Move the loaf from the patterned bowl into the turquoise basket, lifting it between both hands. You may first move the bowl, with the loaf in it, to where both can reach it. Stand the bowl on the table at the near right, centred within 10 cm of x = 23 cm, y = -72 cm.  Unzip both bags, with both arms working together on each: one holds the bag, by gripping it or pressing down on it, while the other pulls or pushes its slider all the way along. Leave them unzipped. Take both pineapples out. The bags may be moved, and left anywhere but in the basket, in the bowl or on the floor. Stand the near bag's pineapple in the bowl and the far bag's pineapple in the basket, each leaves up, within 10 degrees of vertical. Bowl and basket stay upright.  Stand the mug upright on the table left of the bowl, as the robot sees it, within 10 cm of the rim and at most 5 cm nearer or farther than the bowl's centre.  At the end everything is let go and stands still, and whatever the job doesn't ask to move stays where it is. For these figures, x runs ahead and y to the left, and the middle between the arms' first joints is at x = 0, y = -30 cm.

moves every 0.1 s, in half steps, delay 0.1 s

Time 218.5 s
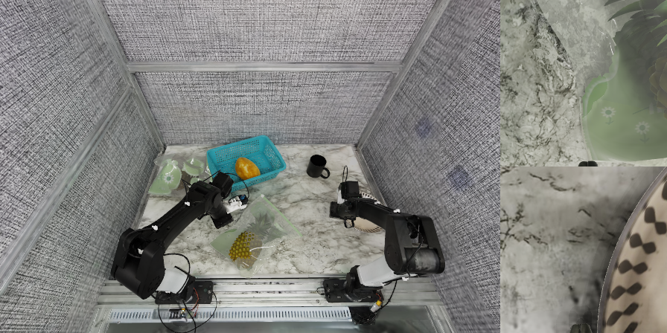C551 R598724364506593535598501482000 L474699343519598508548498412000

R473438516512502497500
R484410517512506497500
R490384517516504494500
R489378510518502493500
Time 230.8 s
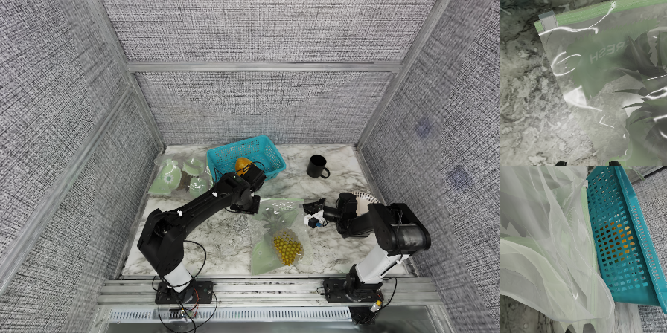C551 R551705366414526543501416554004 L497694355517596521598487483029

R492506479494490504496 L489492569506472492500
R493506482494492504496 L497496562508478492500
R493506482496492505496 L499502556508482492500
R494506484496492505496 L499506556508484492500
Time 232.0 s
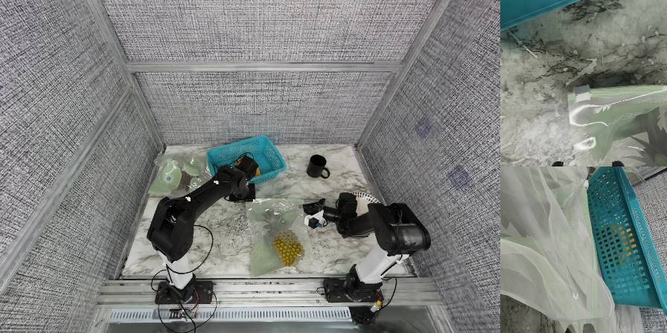C551 R551705365413526542501416554004 L496698368518595525598481499030

R494506484496494505496 L497514516
R494506484496494505496 L496508514
R494506484497494503496 L496506514
R494506484495494502496 L494506513
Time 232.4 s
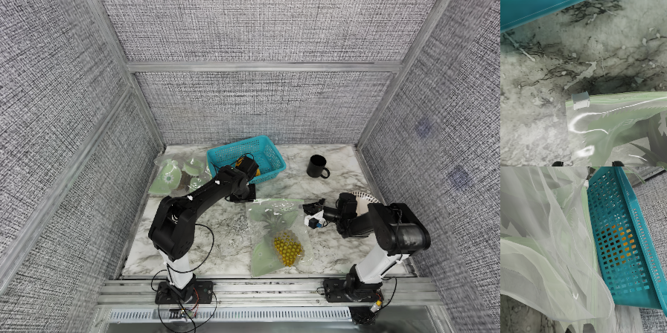C551 R551705365413526542501416554004 L496699368518595526598481499030

R495506487495494502496 L494506513
R495506487495494502496 L495506511
R495506487495494502496 L495506511
R495506487495494502496 L495506511
R495506487495494502496 L494506513
R496504489497496503497 L495506511
R498504490 L493506510
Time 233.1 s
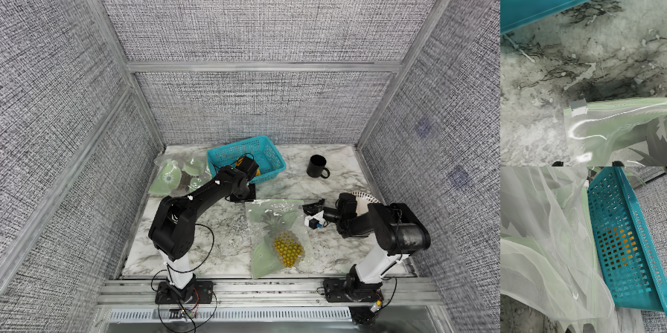C551 R551705365412526541501416555004 L496700369518595526598481500030

R497504492 L494504508
R498504490 L494504508
R498504490 L494504508
R498504490 L494504508
R498504490 L494504508
R497504492 L494504508
R497504492 L495504507
R498504495 L496504505
R498504495 L498502504
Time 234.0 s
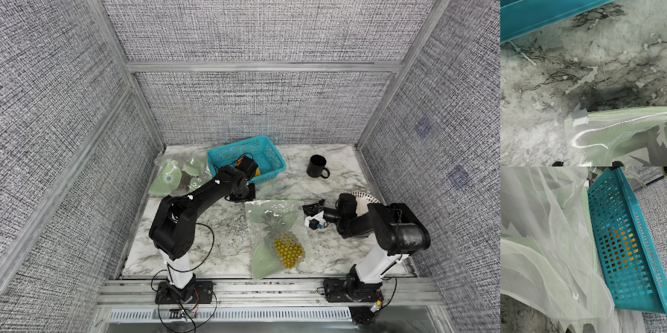C551 R550705364412526540501416555004 L496700369518595526598481500030

R499504497
R499504497
R499504497
R499504497
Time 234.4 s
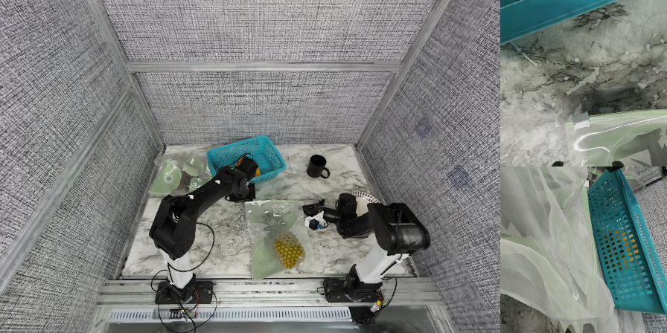C551 R550705364412525540501416555004 L496701369518595526598481500030

R499504497
hold
hold
hold
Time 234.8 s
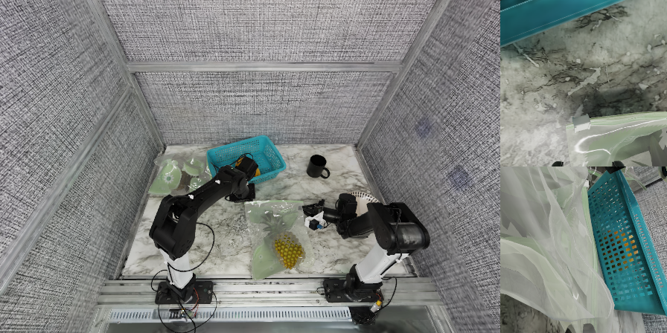C551 R550705364412525539501416555004 L496701370517595526598482501030

hold
L499512502
L498526504
L498538504
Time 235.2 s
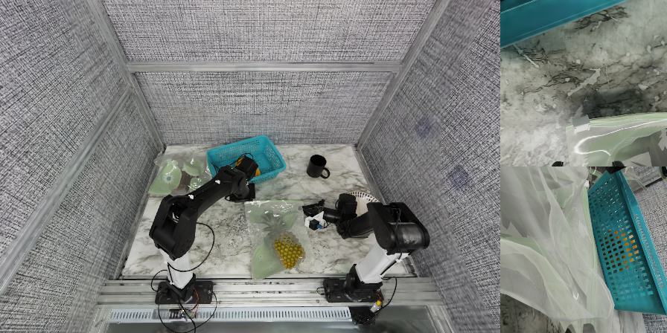C551 R550705364412525539501417555004 L496701370518595527598481500030

L497544503
L498532504
L499524506
L501520507
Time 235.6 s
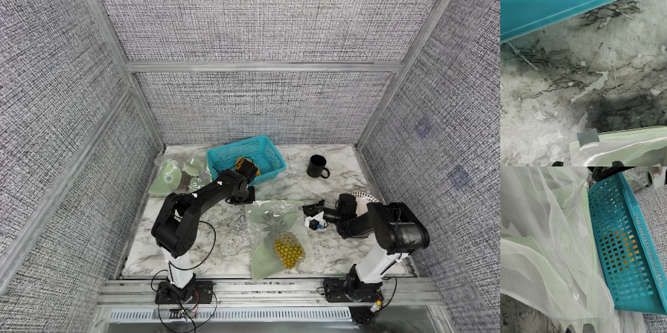C551 R550705364412525539501417555004 L495707370517595526598482501030

L502518505
L501522503
L499522502
L499522502
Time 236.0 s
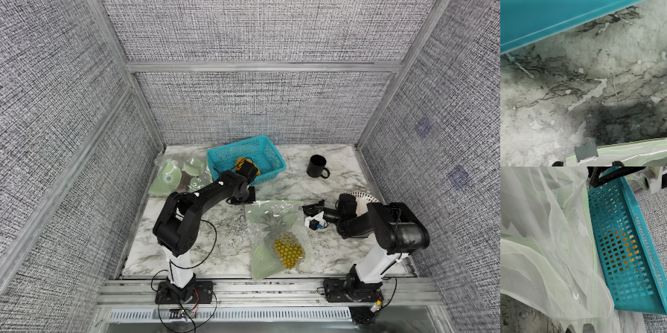C551 R550705364412525539501417555004 L496709371518595527598481501030

L499520502500502500494
L499518502500502500494
L498514499500502500491
L498510499499502502494
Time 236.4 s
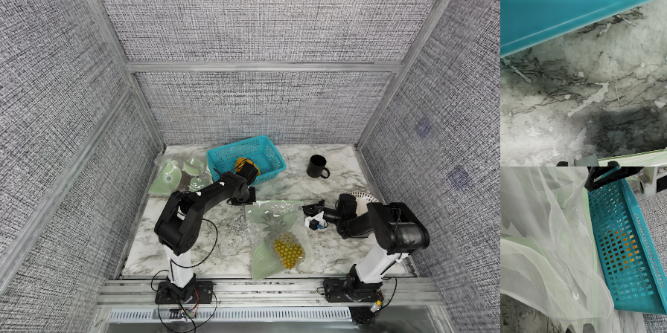C551 R550705364412525539501417555004 L496711372518595527598481501023

L497508497
L497508497
L497508497
L497508497
L497508497
L497508497
L497508497
L497506497
L497506497
L497506497
L497506497
L497506497
L497506497
L497506497
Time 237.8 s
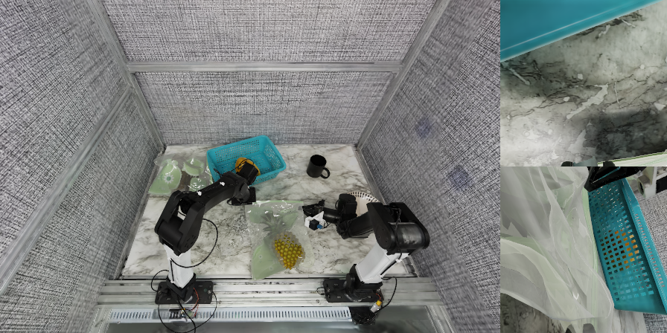C551 R550706364412525539501417555004 L497711372518594528598481501020

L497506497
L497506497
L497506497
L512506497
L528504497
L540504498
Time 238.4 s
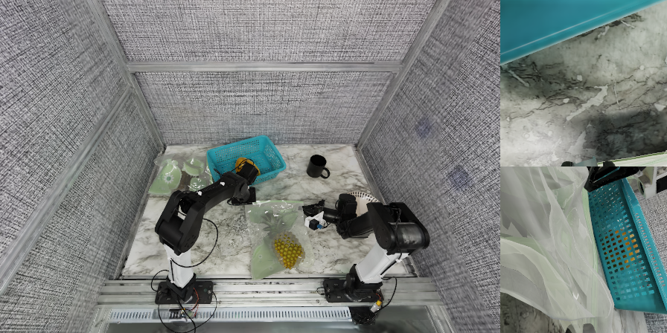C551 R550706364412525540502418557004 L497711373517594528598482500020

L553502495
L562498493
L573496488497500492500
L582494488497502488500
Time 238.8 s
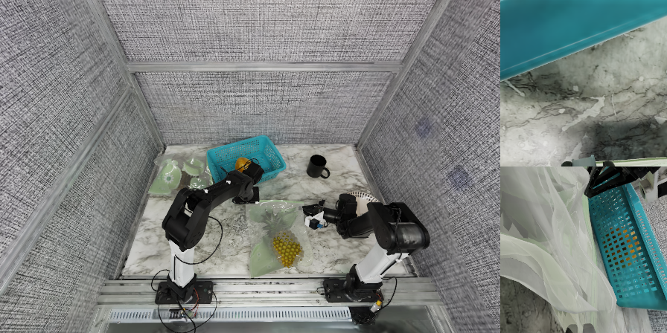C551 R551706364412526540503419558004 L499712375510595529599489501020

R500498500505498498497 L594492485497502483500
R498496499505498498497 L606490483494504478500
R498496499508496497497 L616488481494506473500
R498496499508496497497 L613488476492506473500
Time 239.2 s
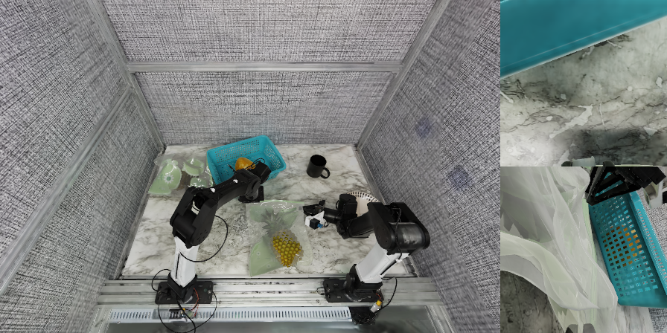C551 R551706364412526540503419559004 L504712377506595532600492502020

R497496501508496497497 L613488471491506470500
R497496501508498497497 L610486470490504469500
R497496501507498499497 L604484472490504469500
R497496501505498498497 L602484473490504469500
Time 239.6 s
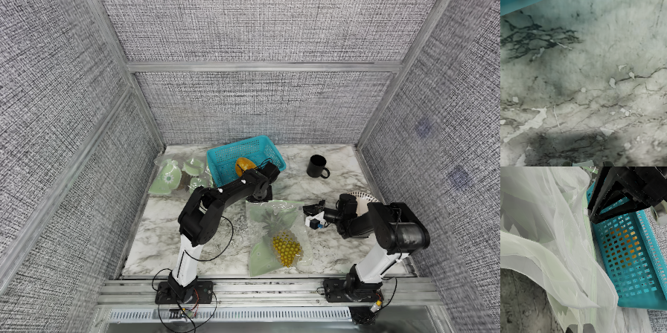C551 R551706364412525540502418558004 L514712376512594532599487501020

L600482472489504471500
L600482472491504472500
R497496501 L600480472491504472500
R499496502 L598480471491504470500
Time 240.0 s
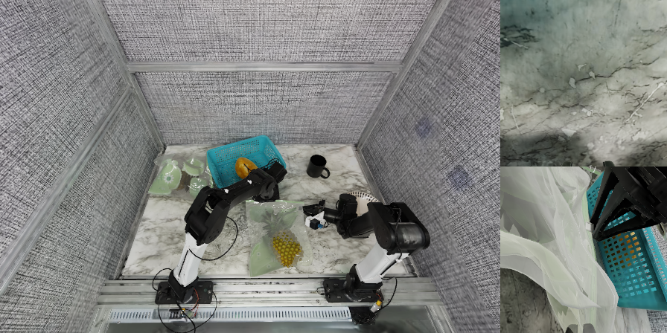C551 R551706364412525539502418557004 L522711376516594531598483501020

R499496502 L600482472491504470500
R499498502 L600482472491504470500
R498498504 L604480472491504470500
R498498504 L603480469491504470500
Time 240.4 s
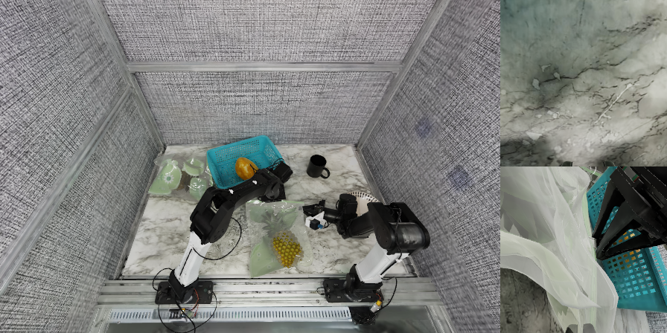C551 R551706363411525539502418557004 L529711377520593531597478502020

R498498504 L601480468493506471500
R498498504 L595482468492506473500
R498498504 L593482469492506473500
R498498504 L589482467492506473500
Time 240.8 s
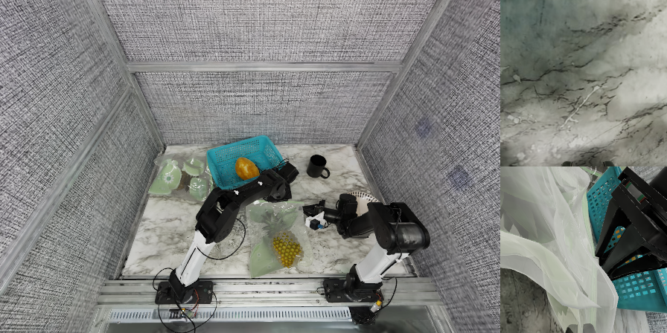C551 R551706363411525539502418557004 L536711377525592532596473502020

R498498504 L587482466492506474500
R498498504 L585482466492506474500
R498498504 L585484466492506474500
R500498504 L583484465491506476500
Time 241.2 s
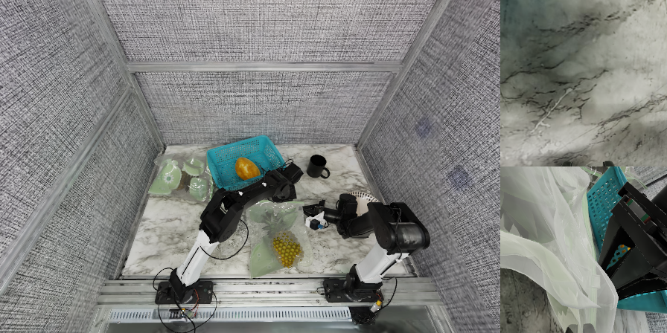C551 R551706363411525539501418557004 L542712377528590532595470502020

R500498504 L583484465491508476500
R500498504 L583484465490508478500
R500498504 L580484463492506479500
R500498504 L578484462491506481500
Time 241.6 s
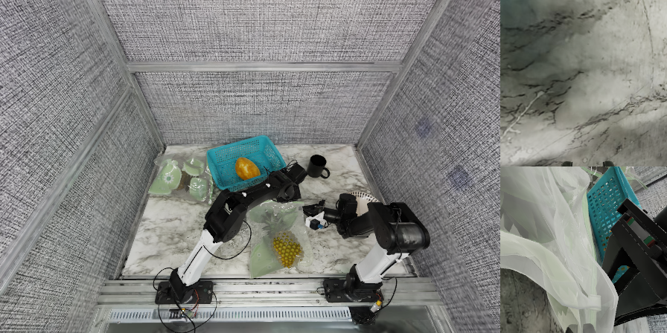C551 R551706363411525539501418557004 L548712377532589532594466502020

R500498504 L575482463491506481500
R500498504 L573482462490506483500
L569482463490506483500
L560482463491506485500
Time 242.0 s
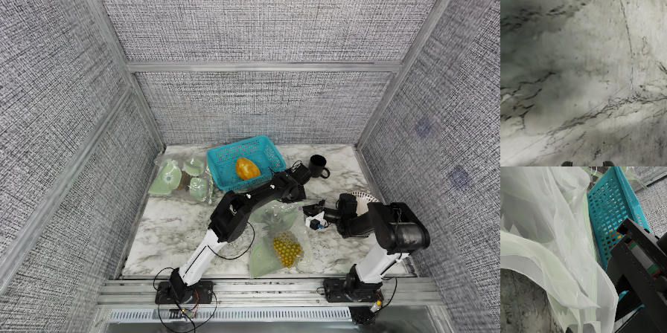C551 R551706363411525538501418557004 L553713377534589532593464502020

L556480463491506485500
L554480463491506485500
L549480463491506485500
L545480463491506485500
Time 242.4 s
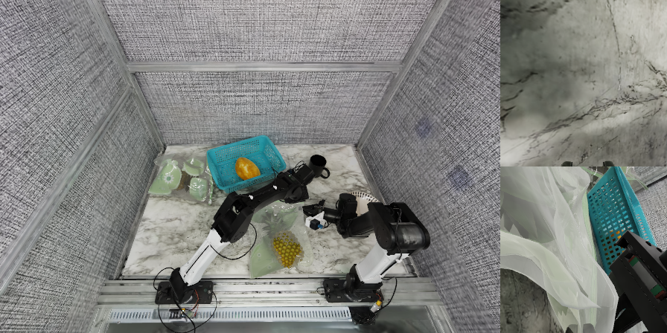C551 R551706363411525538501418557004 L556713377535588532593463502020

L536480463490506487500
L529480465490506487500
L525480463490506487500
L525480463490506487500
L525480463490506487500
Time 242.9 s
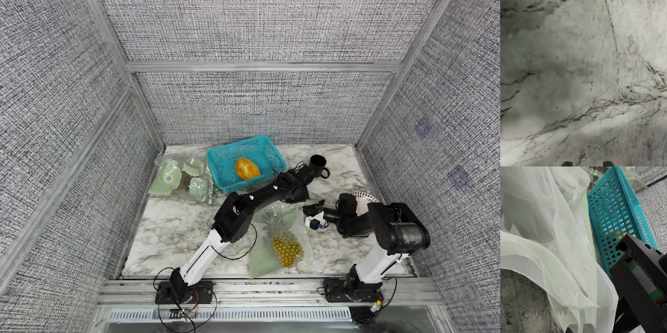C551 R551706363411526539501418557004 L556713377535588532593462502020

L523478462490506489500
L523478462490506489500
L522476460490506489500
L522476460490506489500
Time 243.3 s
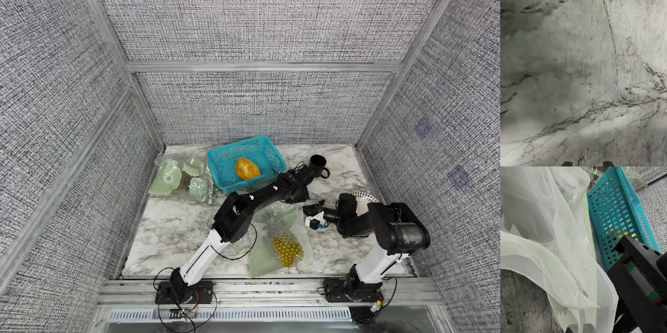C551 R551706363411526539501418557004 L556714377536588533592462502020

L522476460490506489500
L522476460489506491500
L521476461489506491500
L521476461489506491500
L521476461489506491500
L522476460489506491500
L522476460489506491500
L523476462490506489500
L500500500500500500500
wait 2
L500500496
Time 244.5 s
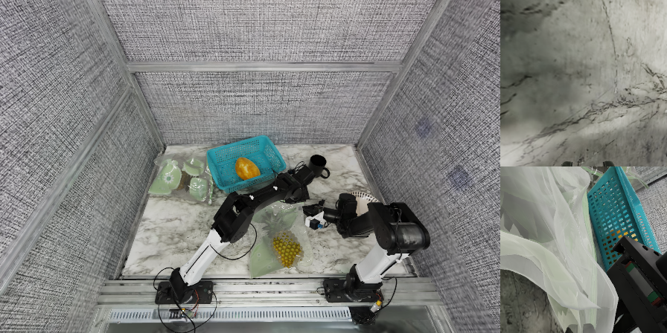C551 R551706363411526539501418557004 L556714378536587533592462502020

L501500494
L502500495
L499486497
L496472498
L491460496
L488450493497502497500
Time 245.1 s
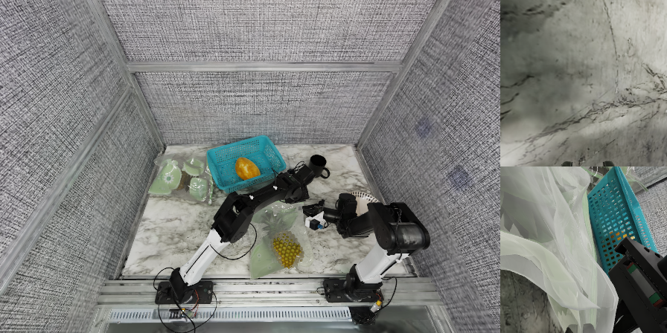C551 R550705363411525538500416555004 L556713377535588533593463502020

L486446483494504493505
L480436476493506490505
L478428466491506490507
L476426465491506490500
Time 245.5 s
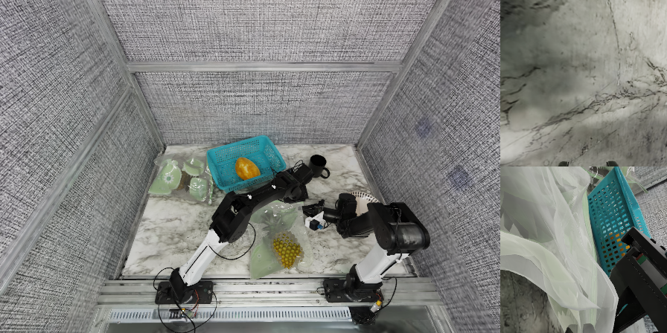C551 R550705363411525538500416555004 L553710375536589530592462502026

L486438476496506489500
L493448486498504490500
L502454496502502490500
L505450504507502490500
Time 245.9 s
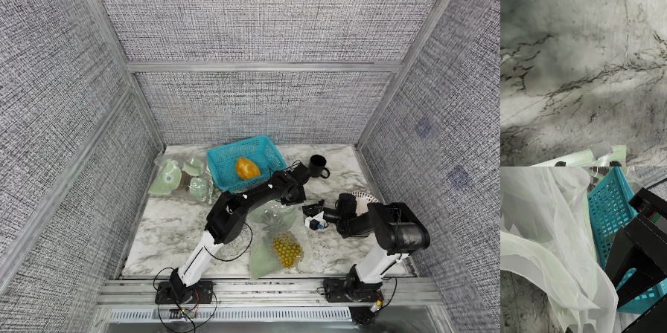C551 R550705363411525538500417556004 L551709370536590523593462503028

L505450509507500490500
L504448511509500491500
L506448511509500491500
L506446511509500489500
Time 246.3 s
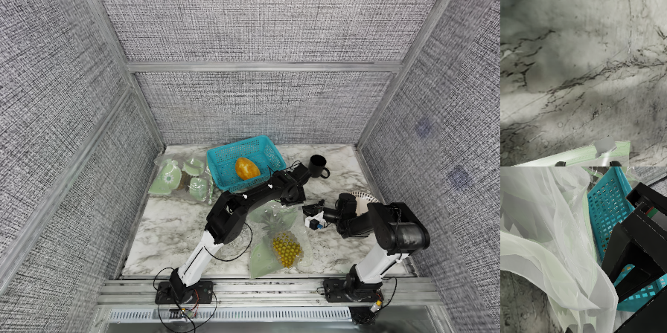C551 R550706363411525538501417556004 L551709370536591523593463503028

L508446512509500489500
L508446512509500489500
L508446512509500489500
L508446512509500489500
L508446512509500489500
L508448512509500489500
L509454510509500491500
L508470508506500492500
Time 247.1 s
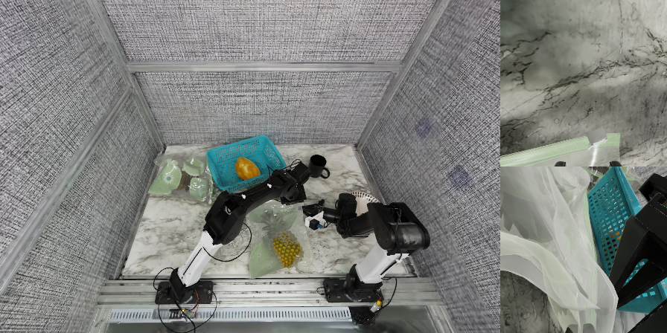C551 R550706363411525539501417556004 L551704370538589525592460502028

L508486508504500495500
L508490508
L508490508
L508490508
L508490508
L508490508
L506490507
L506492507
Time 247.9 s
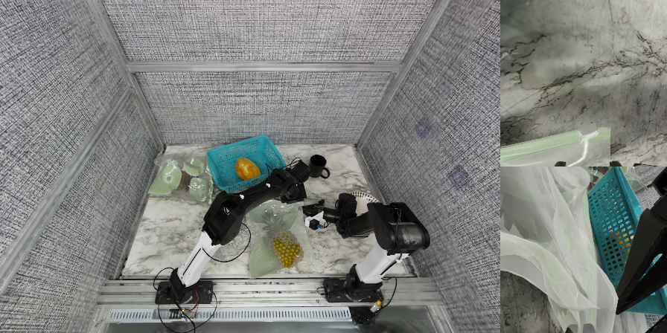C551 R550706363411525539501417556004 L551703371539589525591460502028

L505494504
L505494504
L505494504
L503494503
L503496503
L503496503
L503496503
L503496503
L503496503
L503496503
L503496503
L503496503
L504496502
L504496502
L509508504508500512500
L515520506512498527500
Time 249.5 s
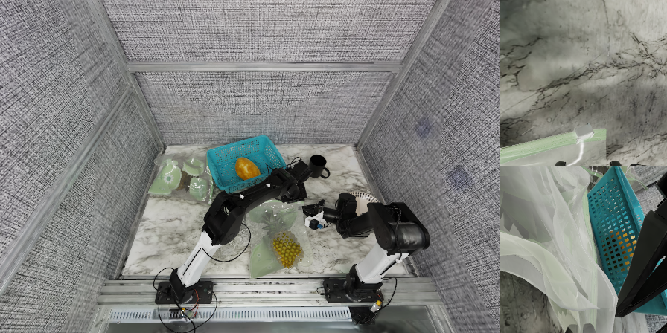C551 R550706363411525539501417556004 L552702371539588526591459501028

L513536510513496530500
L503574499506498536500
L483600490495498535500
L480592500494496528500
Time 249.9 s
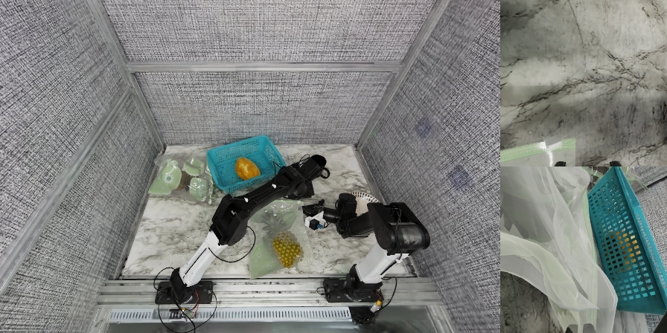C551 R550706363411525539501417556004 L557701373534588534594465498028

L488570501496496520500
L498552499498498514500
L504544495497498512495
L506548492496498514495
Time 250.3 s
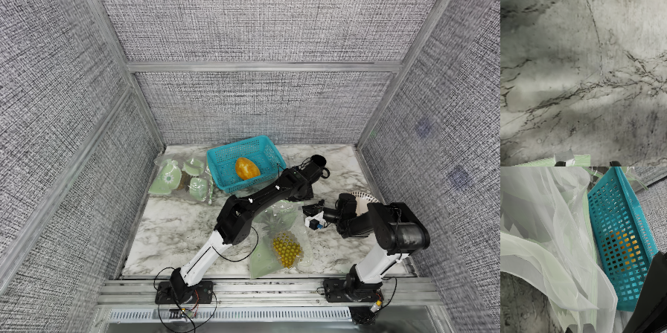C551 R550706363411525539501417556004 L557704375531589534595467499026

L508552486496498514500
L509556484494498515500
L500556485494496515500
L497554488494496515500
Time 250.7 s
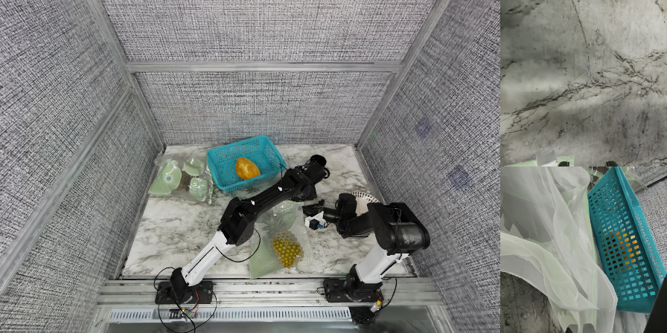C551 R550706363411525539501417556004 L561704374532588535594467497023

L486554487494496515500
L486550492494496513500
L479548493494496513500
L469544495494496513500
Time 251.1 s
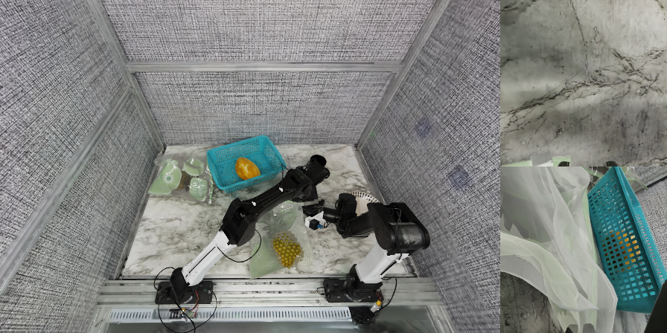C551 R550706363411525539501417556004 L560705373530589534595469497023

L466524494495496511500
L469488495498496505500
L473458492
L470454489
